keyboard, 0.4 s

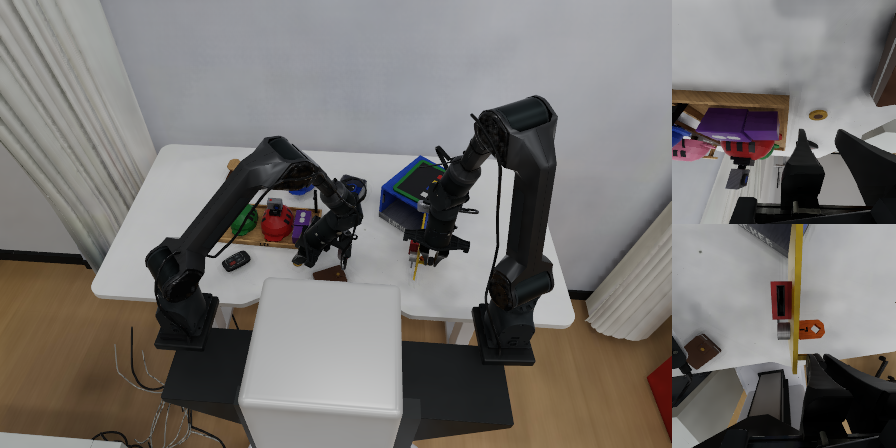R 222 872 669, -1 100 1, 97 1 -25, 14. L -95 944 745, -56 82 9, -9 5 -99, 42. Camera 983, 0 74 67, 100 0 0

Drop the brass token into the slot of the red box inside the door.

R> x7 L> f2 e2 j3 x1
